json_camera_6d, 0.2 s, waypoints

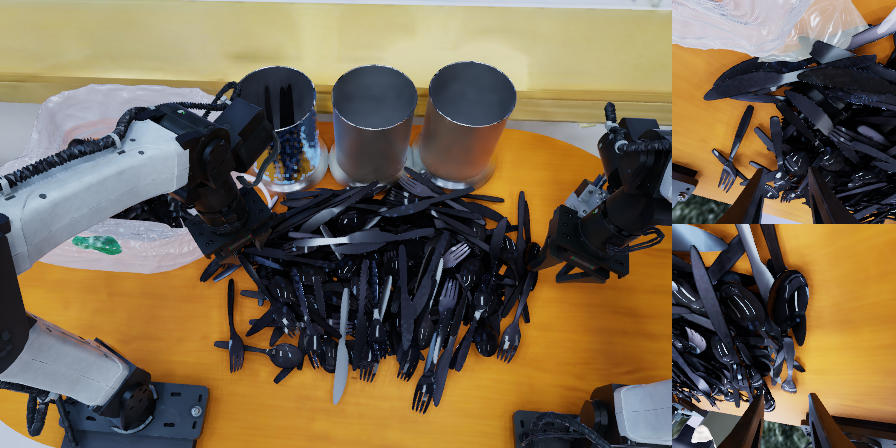R 305 65 688, -27 53 81, 89 45 1, 34. L -131 38 708, 12 53 84, 82 -53 22, 34. Camera 729, -3 -47 -88
{"right": {"position": [0.305, 0.065, 0.688], "rotation": [0.354, -0.723, 0.593, 0.895, 0.447, 0.011], "gripper": 0.034}, "left": {"position": [-0.131, 0.038, 0.708], "rotation": [-0.563, -0.663, 0.494, 0.818, -0.531, 0.219], "gripper": 0.034}}

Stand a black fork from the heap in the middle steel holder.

{"right": {"position": [0.303, 0.071, 0.686], "rotation": [0.353, -0.703, 0.618, 0.892, 0.452, 0.004], "gripper": 0.025}, "left": {"position": [-0.132, 0.047, 0.705], "rotation": [-0.570, -0.641, 0.514, 0.814, -0.526, 0.246], "gripper": 0.024}}
